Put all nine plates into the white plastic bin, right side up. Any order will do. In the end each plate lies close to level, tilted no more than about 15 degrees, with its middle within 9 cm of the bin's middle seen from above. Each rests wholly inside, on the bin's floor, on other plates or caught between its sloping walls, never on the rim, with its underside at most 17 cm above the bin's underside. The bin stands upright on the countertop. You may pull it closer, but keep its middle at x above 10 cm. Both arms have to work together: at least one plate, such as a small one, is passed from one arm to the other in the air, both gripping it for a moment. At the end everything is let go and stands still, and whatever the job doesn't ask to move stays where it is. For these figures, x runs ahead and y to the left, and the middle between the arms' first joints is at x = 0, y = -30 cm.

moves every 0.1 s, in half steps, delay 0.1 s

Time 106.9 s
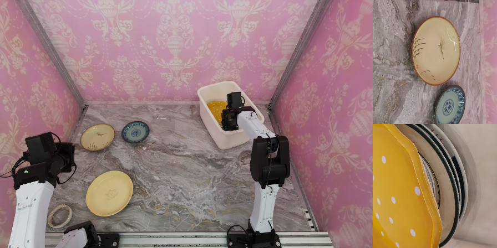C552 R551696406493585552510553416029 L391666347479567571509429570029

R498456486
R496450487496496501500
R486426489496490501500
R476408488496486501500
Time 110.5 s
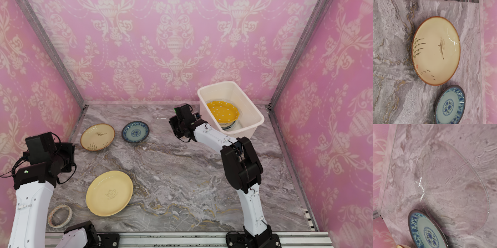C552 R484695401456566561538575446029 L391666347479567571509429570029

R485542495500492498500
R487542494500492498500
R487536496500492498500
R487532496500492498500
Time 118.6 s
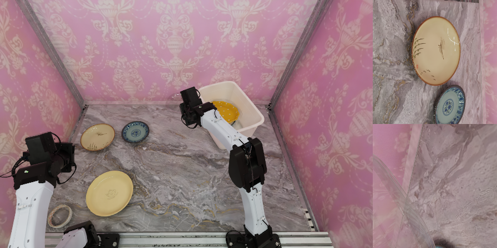C552 R502678407479572566528569433005 L391666347479567571509429570029

R602424496495526503496
R605432494493524503496
R601434493493522503496
R609442495493522503496
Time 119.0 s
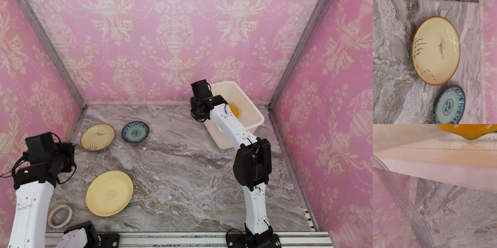C552 R515673410485575565519566428005 L391666347479567571509429570029

R602452498493518503496
R592460496493512505496
R582464498493508505496
R581474502497502504496
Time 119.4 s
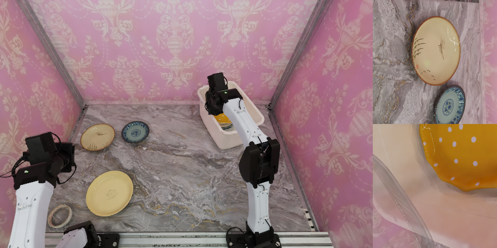C552 R534668413492576564508564424005 L391666347479567571509429570029

R580486506
R559498502498494502496
R551500501500492500496
R547504500500492500496
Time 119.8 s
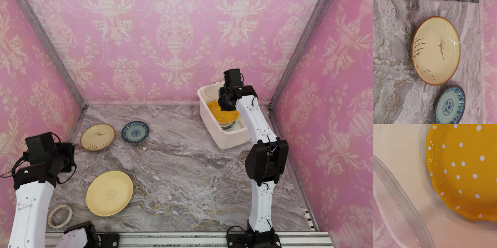C552 R546668415493576564505565424005 L391666347479567571509429570029

R536510500502494500496
R530508503506496499496
R516512503506496499496
R504506503510496500496
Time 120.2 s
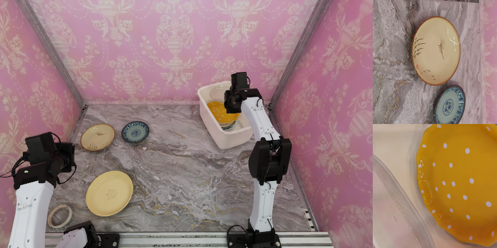C552 R552674416493578562505562422005 L391666347479567571509429570029

R499508506514496500496
R499516506514496500496
R499522504514496500496
R499518506516496501496
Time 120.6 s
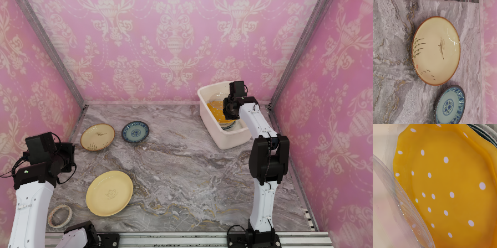C552 R552687416493579560505561421005 L391666347479567571509429570029

R499504506518496499496
R501496506516496499496
R501488508516496499496
R501486506514496498496
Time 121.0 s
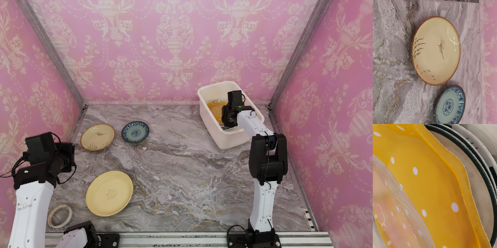C552 R552697415493579561505561421005 L391666347479567571509429570029

R502488502510498500496
R502486500508498499496
R502484498506498499496
R503488496
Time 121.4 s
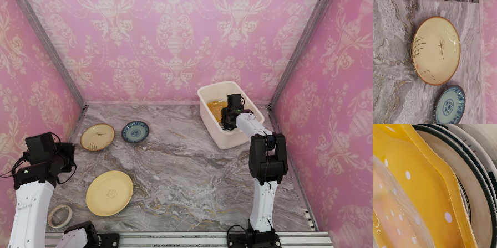C552 R552700415493578562505563422005 L391666347479567571509429570029

R503490492
R503492492502498498496
R504494490500498498496
R502496486
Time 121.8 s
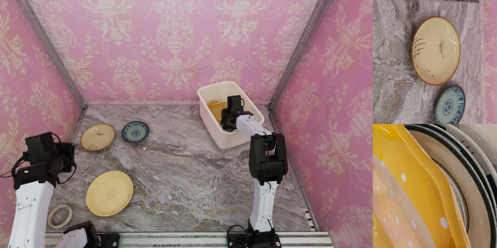C552 R552702416493577563505564423004 L391666347479567571509429570029

R504494487496498497525
R502494486496498497525
R503496482494498497519
R505508470486498498500
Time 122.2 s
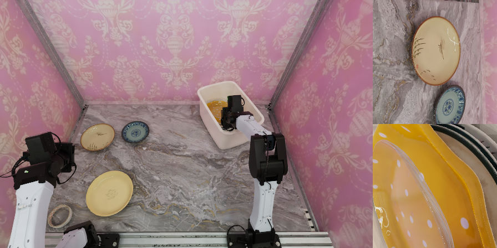C552 R552700418493573567505568427028 L391666347479567571509429570029

R506510468484498497500
R506510468486498498500
R504510468486498498500
R503508472488498498500
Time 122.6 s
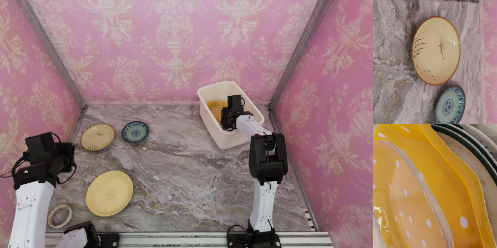C552 R552699417493574566505567426028 L391666347479567571509429570029

R504512476488498498500
R503514482490498498500
R502514488494498499500
R502512490
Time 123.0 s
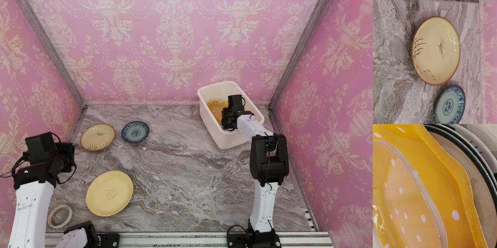C552 R553699415493576565506565424029 L391666347479567571509429570029

R499512492
R499512494
R499512496
R499510496
R499510496
R498508498
R498508498
R498508498
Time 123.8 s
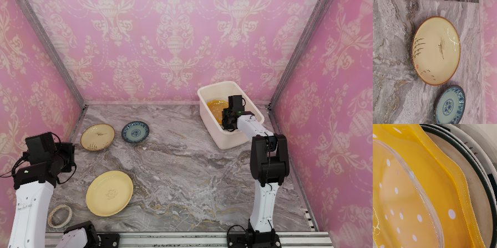C552 R553700415493576564507565424029 L391666347479567571509429570029

R498506498
R498506500
R498504500
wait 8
R501494494
R503488484
R503486474
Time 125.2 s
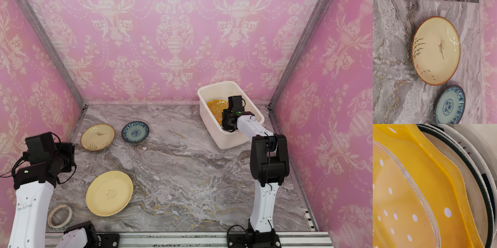C552 R553700414493577563507564423029 L391666347479567571509429570029

R503484462496502499500
R503476462492500499500
R504472468490500498500
R503462474488498498500
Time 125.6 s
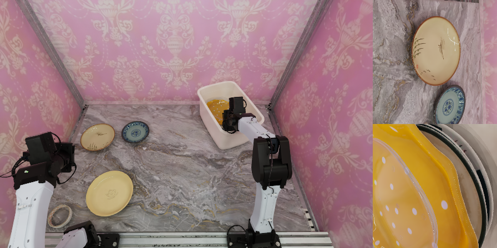C552 R553699411493576564507564424029 L391666347479567571509429570029

R500448478486496498500
R496428479488490498500
R492394501498486500500
R476366500504476501500
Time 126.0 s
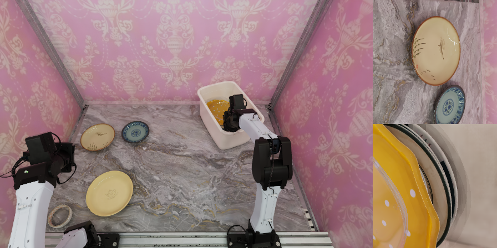C552 R553696404492586550510551415029 L391666347479567571509429570029

R463350491506468501500
R443352476508460499500
R429356465513456498500
R416382459514458498500
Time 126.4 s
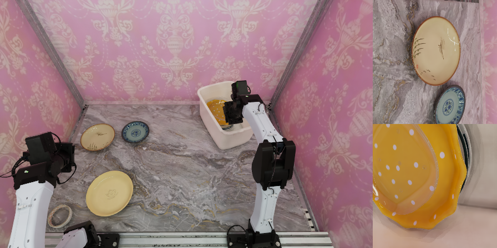C552 R549681402485587547520549415029 L391666347479567571509429570029

R412394458520460501500
R421398464526466503500
R426402469530468505500
R421416464528468505500
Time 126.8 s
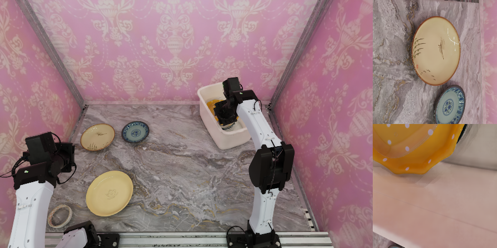C552 R536674393477589540537546419029 L391666347479567571509429570029

R419430465528470505500
R420442468527470507500
R422446470527472507500
R421442476529474509500
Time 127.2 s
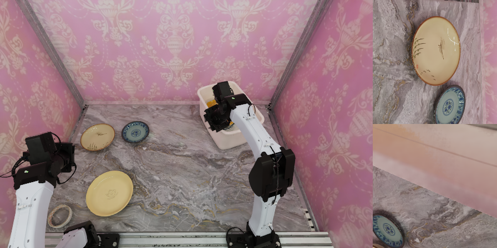C552 R525674382471589534549545425029 L391666347479567571509429570029

R416440479533474510500
R416442479532474512500
R416444479532474512500
R439438499532482514500
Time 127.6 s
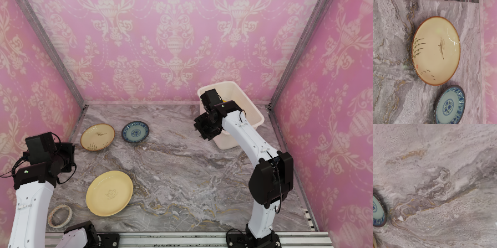C552 R512676372466590528561544434029 L391666347479567571509429570029

R437442499530482513500
R432444494530480515500
R420450482530476515500
R432444492530482515500
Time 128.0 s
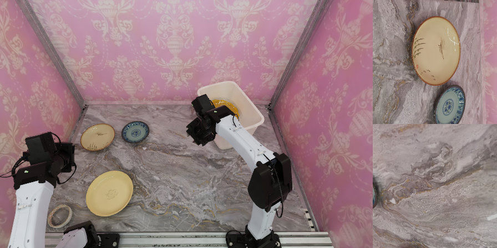C552 R505678367464590525566544439029 L391666347479567571509429570029

R432442494530482515500
R428444493529482517500
R418452483527478517500
R430448492527482517500
